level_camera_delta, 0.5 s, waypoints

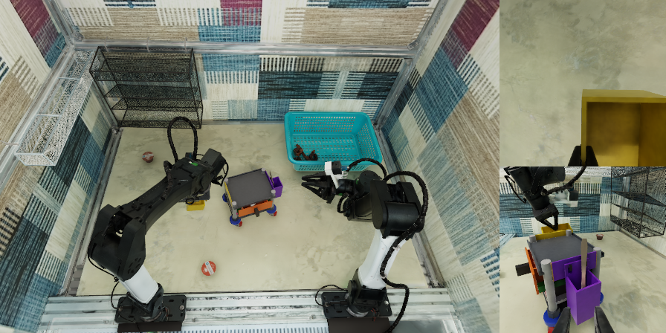R 193 817 513, -99 -2 17, 17 1 99, 20. L -189 843 479, -36 87 33, 93 30 23, 3. Camera 982, 1 82 57, 100 -1 0

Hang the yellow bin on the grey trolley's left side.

R500500500500500500501 L540478482503493474497
